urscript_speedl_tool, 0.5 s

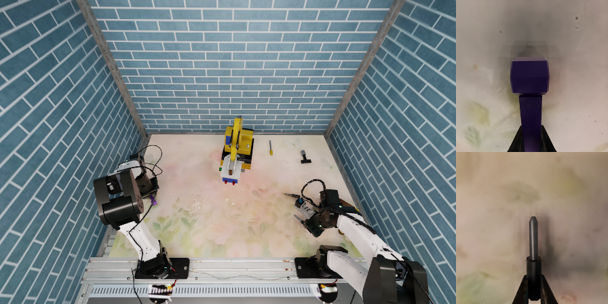R 353 844 291, -16 97 19, 77 0 64, 13. L -360 846 429, 0 100 0, 86 0 50, 14. Camera 874, 1 77 64, 100 -1 0

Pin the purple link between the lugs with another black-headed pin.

speedl(in_tool([0.085, -0.040, -0.004, 0.07, 0.02, -0.35]), a=5) # right
rq_move(255) # right
speedl(in_tool([-0.026, 0.075, -0.090, -0.09, 0.32, 0.11]), a=5) # left
rq_move(255) # left
